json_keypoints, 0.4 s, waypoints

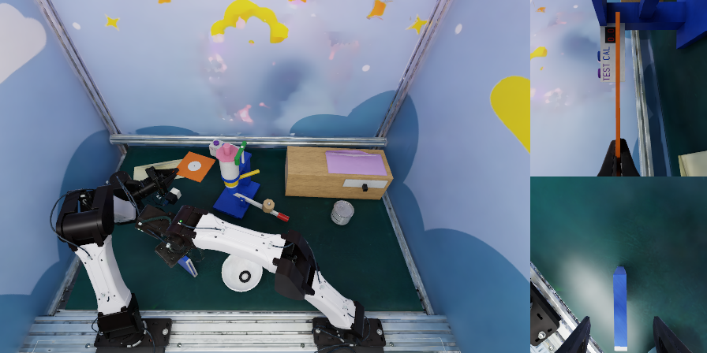R 189 190 158, 22 32 -92, 79 -62 -2, 57. L 492 259 149, 67 -74 1, 1 0 -100, 3. Camera -131 -47 880, 63 -2 -77, -1 -100 2
{"right": {"points": [162.3, 151.7, 268.5, 158.4, 213.7, 158.7, 219.4, 165.9, 156.9]}, "left": {"points": [411.5, 348.7, 148.7, 491.8, 259.4, 138.0, 491.6, 259.5, 160.9]}}

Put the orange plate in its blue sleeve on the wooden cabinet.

{"right": {"points": [162.6, 152.0, 269.5, 161.7, 214.2, 159.6, 224.0, 166.3, 160.1]}, "left": {"points": [411.6, 348.6, 148.8, 492.0, 259.5, 139.6, 491.8, 259.5, 159.6]}}
